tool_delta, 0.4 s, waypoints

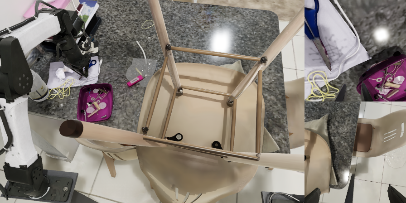R 471 392 320, 3 87 50, 100 1 -9, 92. L -304 639 545, 7 100 -5, 86 -9 -50, 18. Camera 707, -4 84 54, 100 5 0

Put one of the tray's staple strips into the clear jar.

R500500500 L405610499509496541499
